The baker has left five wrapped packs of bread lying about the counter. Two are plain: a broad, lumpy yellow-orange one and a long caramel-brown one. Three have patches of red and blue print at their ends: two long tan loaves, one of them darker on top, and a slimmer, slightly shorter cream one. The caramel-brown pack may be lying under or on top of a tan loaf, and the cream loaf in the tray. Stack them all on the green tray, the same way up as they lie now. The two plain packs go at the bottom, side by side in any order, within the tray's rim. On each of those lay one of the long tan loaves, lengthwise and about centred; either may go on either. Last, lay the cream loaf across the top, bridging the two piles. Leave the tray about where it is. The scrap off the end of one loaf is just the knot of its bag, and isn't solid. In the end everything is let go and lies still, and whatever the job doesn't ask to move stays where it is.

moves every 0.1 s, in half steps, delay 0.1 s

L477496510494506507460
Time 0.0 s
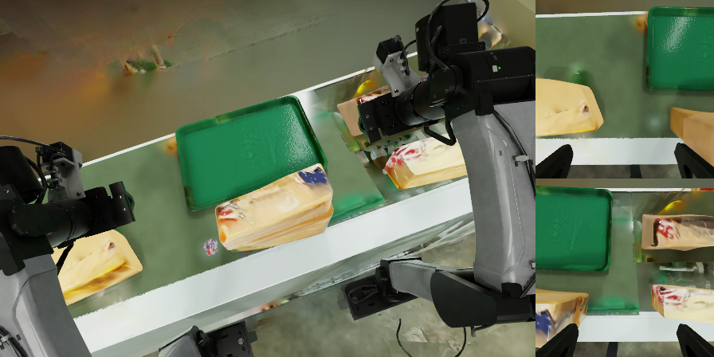C563 R547617335485585550595499531092 L414618297483587546594501533092

L451492520491512512460
L401492537482520522460
L366494544476524527460
L340514540471530530460
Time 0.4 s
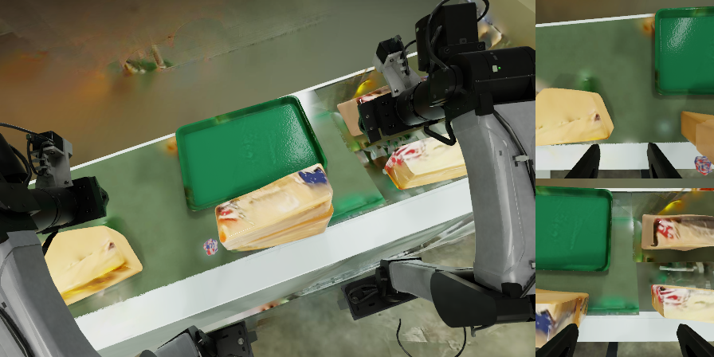C563 R547617335485585550595499531092 L404617302480588543595507529034

L328534530467532530477
L330560508464534525495
L331576496463536523500
L340592479462538519500
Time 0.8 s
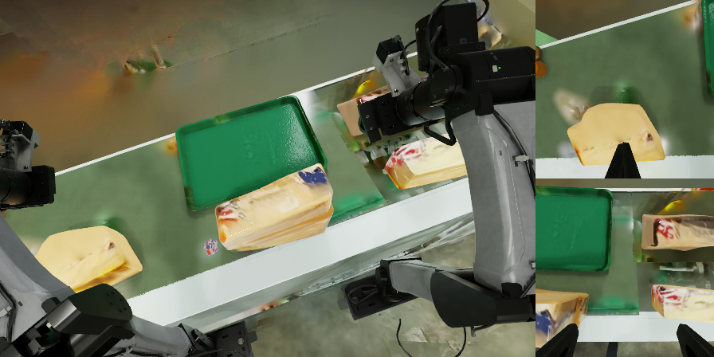C563 R547617335485585550595499531092 L375624309474591533596522517000

L342600472462538517500
L340598465468540518500
L332594461471540521500
L337588458477536523500
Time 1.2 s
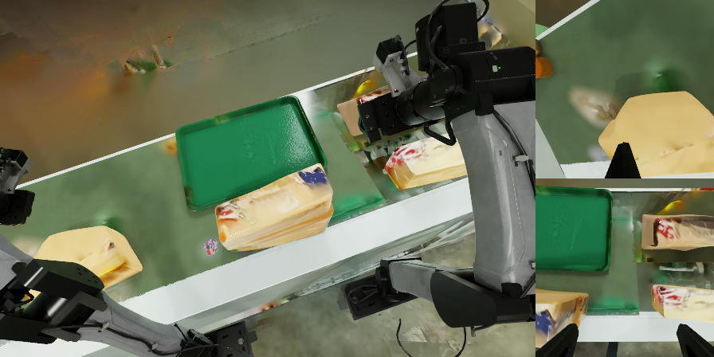C563 R547617335485585550595499531092 L347644302474595519596527496000

L345584460481532526500
L392576469487526519500
L433568478491518512500
L467542491494514507500
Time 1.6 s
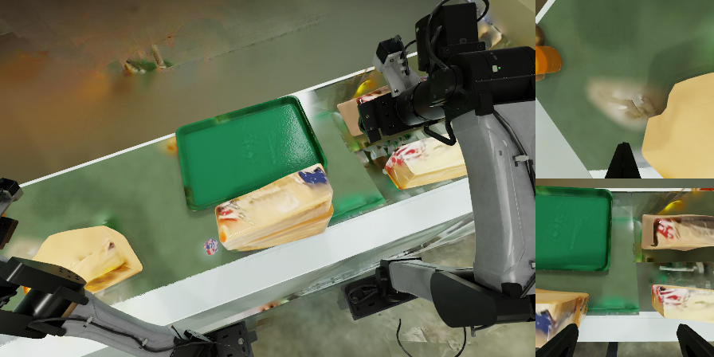C563 R547617335485585550595499531092 L330657295469594514593533485000

L484524500497508505500
L489508503498506506500
L494508500
L496506499
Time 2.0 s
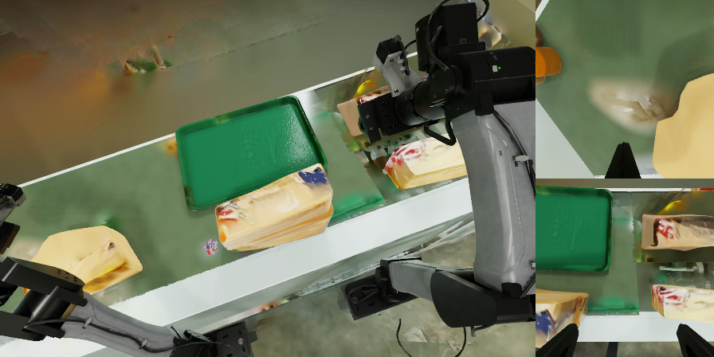C563 R547617335485585550595499531092 L327660295468594514592535481000

L498504499
hold
hold
L499504498
L501504498
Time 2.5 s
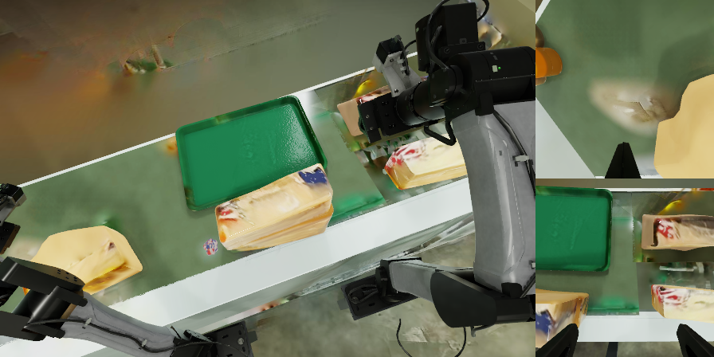C563 R547617335485585550595499531092 L327660295467593514592535481000

L501504498
L501504498
L501504498
L501504498
L501504498
L501504498
L501504498
L501504498
hold
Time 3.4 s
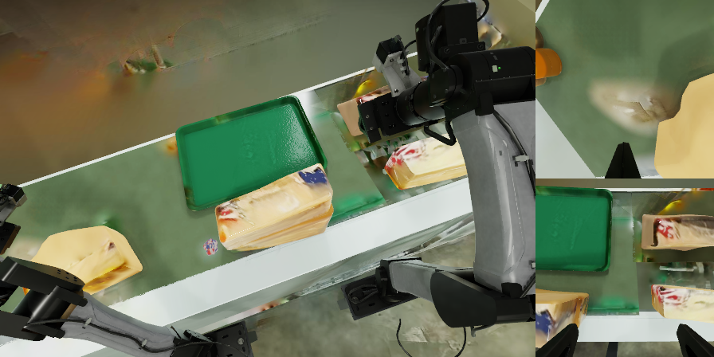C563 R547617335485585550595499531092 L327661295467593514591535480000

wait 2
L502522494
L503544490
L504556486
L495538486504498507500
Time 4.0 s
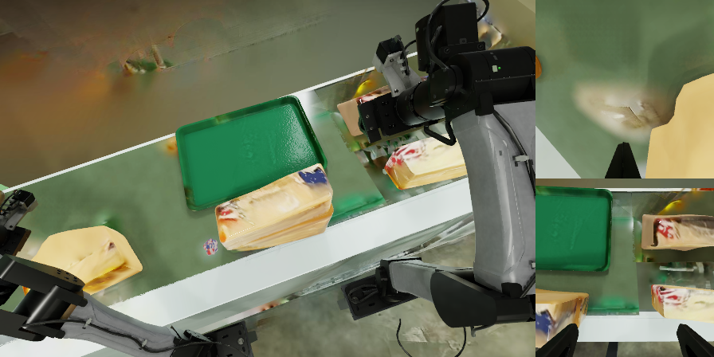C563 R547617335485585550595499531092 L329671294473595511593529478000

L487510486508498515500
L483494485510498517500
L491488473507498512500
L501490465505498505500
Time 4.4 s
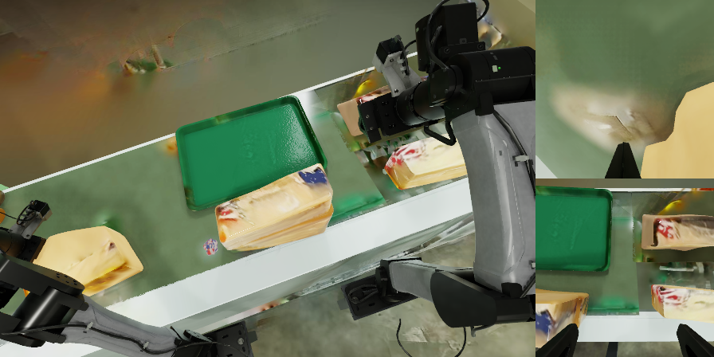C563 R547617335485585550595499531092 L329679292470595512592532479000

L513492452504500499500
L524490442504502493500
L536488437506504487500
L541488439507506481500
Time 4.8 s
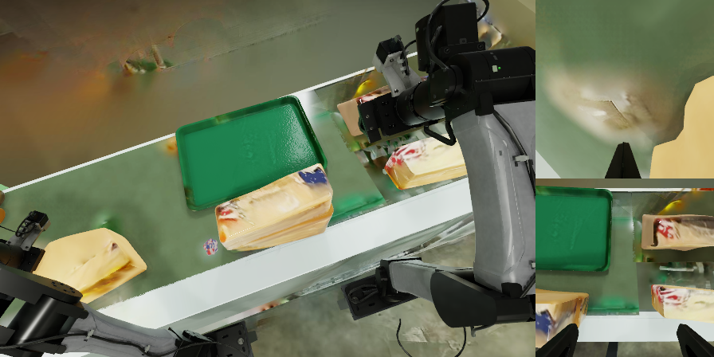C563 R547617335485585550595499531092 L330680284469594511592533479000

L553488444510508480500
L559484450512510478500
L571484451511512476500
L577486453512512472500
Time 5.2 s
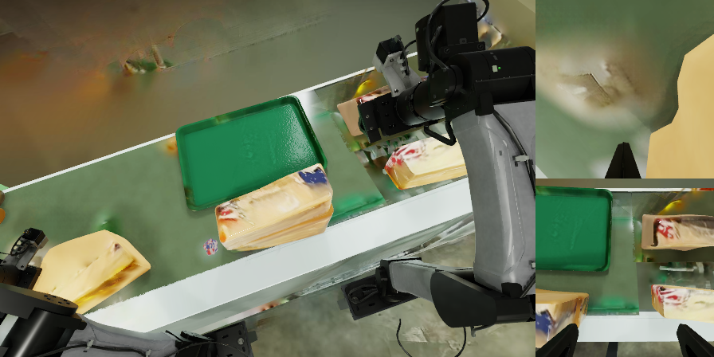C563 R547617335485585550595499531092 L333680274474595514593529479000

L584490457510512470500
L587492461510510470500
L577492477507508473500
L562490492506506477500
